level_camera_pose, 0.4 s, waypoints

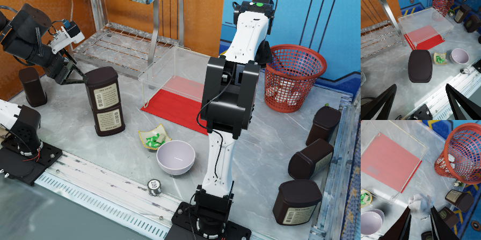R 197 563 813, 11 90 42, 99 -16 7, 34. L -287 545 788, 62 70 36, 51 -1 -86, 94. Camera 807, 0 68 73, 100 0 0
R549641453511590542599484507034 L428636447562570536551499414094

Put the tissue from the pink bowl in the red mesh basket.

R582634483529572562593495462000 L435645451564568535550498413095
